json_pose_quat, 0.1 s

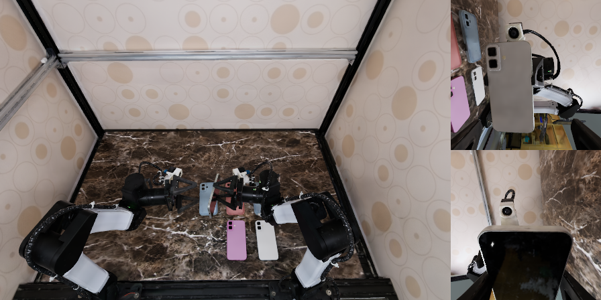R 292 -40 167, 17 98 -9, -12 -7 -99, 71. L 269 41 195, 10 -99 -3, 4 -2 100, 94. Camera -130 -54 900, 64 -2 -77, -1 -100 1
{"right": {"position": [0.292, -0.040, 0.167], "rotation": [0.674, -0.732, 0.100, -0.021], "gripper": 0.071}, "left": {"position": [0.269, 0.041, 0.195], "rotation": [0.697, 0.715, 0.052, 0.022], "gripper": 0.094}}

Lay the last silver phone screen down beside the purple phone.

{"right": {"position": [0.295, -0.037, 0.195], "rotation": [0.699, -0.710, 0.067, -0.054], "gripper": 0.052}, "left": {"position": [0.265, 0.041, 0.199], "rotation": [0.702, 0.711, 0.035, 0.027], "gripper": 0.095}}
